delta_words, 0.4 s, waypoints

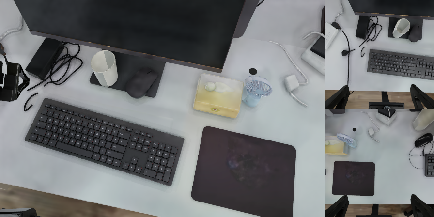R 392 484 143, 9 87 49, 98 2 -20, 93. L -307 493 274, 7 89 45, 99 0 -16, 93. Camera 811, 0 92 39, 100 0 0

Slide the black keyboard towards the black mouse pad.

R left 40 down 34 away 5 ccw 11 close 61 L left 17 down 44 away 9 tipnear 3 cw 15 tipright 2 close 61
